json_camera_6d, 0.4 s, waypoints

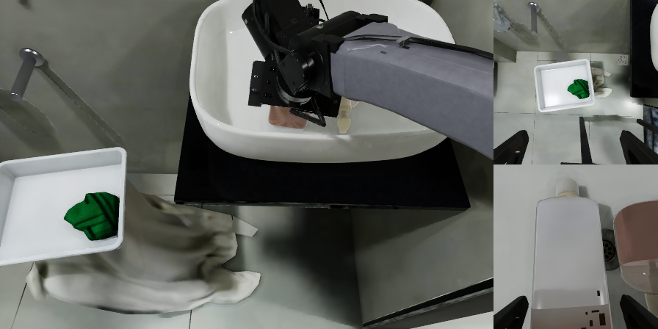R 79 -121 592, 8 -9 99, 99 16 -7, 92. L -349 -75 330, 1 1 100, 100 1 -1, 92. Camera 554, -2 -49 -87
{"right": {"position": [0.079, -0.121, 0.592], "rotation": [0.150, -0.984, -0.099, 0.985, 0.157, -0.066], "gripper": 0.092}, "left": {"position": [-0.349, -0.075, 0.330], "rotation": [0.009, -1.000, 0.007, 1.000, 0.009, -0.013], "gripper": 0.092}}

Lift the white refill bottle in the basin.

{"right": {"position": [0.077, -0.114, 0.606], "rotation": [0.115, -0.991, -0.061, 0.991, 0.119, -0.057], "gripper": 0.092}, "left": {"position": [-0.349, -0.075, 0.330], "rotation": [0.009, -1.000, 0.007, 1.000, 0.009, -0.013], "gripper": 0.092}}
